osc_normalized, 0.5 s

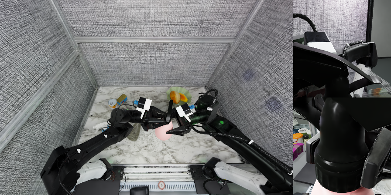R 148 -23 359, -22 97 -9, 98 22 -1, 64. L 149 -15 414, -25 -92 30, -96 26 2, 30. Camera -55 65 796, 64 0 -77, -1 -100 0

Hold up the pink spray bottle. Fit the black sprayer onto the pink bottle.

[0.003, 0.000, 0.003, 0.000, 0.000, 0.000, 0.48, 0.003, -0.003, 0.000, -0.002, -0.004, -0.004, 1.00]
